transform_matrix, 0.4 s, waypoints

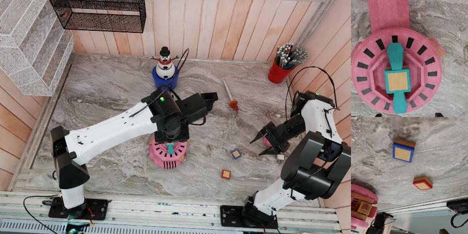R 219 -327 130, -17 54 -82, -77 -59 -22, 47. L 216 -21 196, 22 -5 -97, 12 -99 8, 43. Camera -91 -30 853, 50 1 -86, 4 -100 2
right matrix: 0.609 -0.774 -0.173 0.219 -0.599 -0.592 0.539 -0.327 -0.520 -0.225 -0.824 0.130; gripper: 0.047
left matrix: 0.967 0.119 0.224 0.216 0.133 -0.990 -0.049 -0.021 0.216 0.077 -0.973 0.196; gripper: 0.043

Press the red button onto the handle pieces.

right matrix: 0.959 -0.262 -0.108 0.239 -0.249 -0.961 0.116 -0.441 -0.134 -0.084 -0.987 0.124
left matrix: 0.885 -0.448 0.129 0.194 -0.436 -0.893 -0.112 -0.074 0.165 0.043 -0.985 0.167; gripper: 0.060
